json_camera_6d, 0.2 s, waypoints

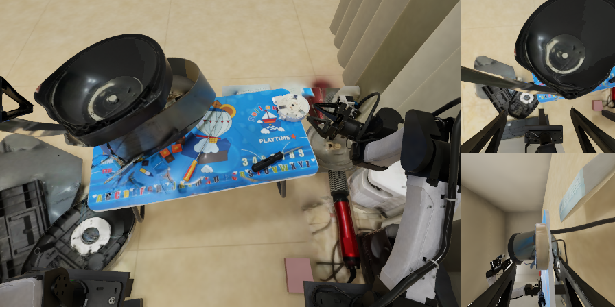R 259 -126 708, -85 -46 25, 0 47 88, 62. L -371 -74 360, 3 -1 100, 100 2 -3, 92. Camera 587, 0 -47 -88
{"right": {"position": [0.259, -0.126, 0.708], "rotation": [0.523, -0.751, 0.402, 0.002, 0.473, 0.881], "gripper": 0.062}, "left": {"position": [-0.371, -0.074, 0.360], "rotation": [0.022, -1.000, -0.010, 0.999, 0.022, -0.031], "gripper": 0.092}}

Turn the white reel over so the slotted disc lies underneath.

{"right": {"position": [0.243, -0.129, 0.712], "rotation": [0.514, -0.748, 0.420, -0.003, 0.488, 0.873], "gripper": 0.061}, "left": {"position": [-0.371, -0.074, 0.360], "rotation": [0.022, -1.000, -0.011, 0.999, 0.022, -0.031], "gripper": 0.092}}
